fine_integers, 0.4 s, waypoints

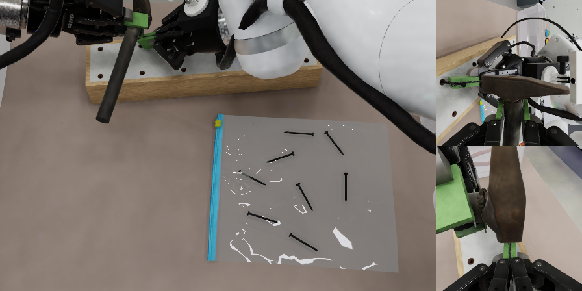R 605 101 75, 20 84 -50, 97 -24 0, 2. L 574 105 156, 7 -93 -35, -11 -35 93, 23. Camera 15 -10 854, 45 -1 -89, -1 -100 0
60464,10126,7541,-18022,-14093,-10358,162,57428,10528,15593,19275,-584,1410,2270

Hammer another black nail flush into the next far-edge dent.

60439,10123,7775,-18048,-14106,-10337,1793,57361,10155,16107,19267,-599,1410,1
